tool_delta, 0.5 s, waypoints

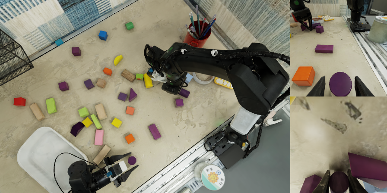R 127 744 238, 18 98 -9, 46 0 89, 30. L -49 711 -47, 85 27 46, 48 -1 -88, 46. Camera 762, 0 96 26, 100 0 0

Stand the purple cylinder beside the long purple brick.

R486498467501498499496 L512501484500500499501
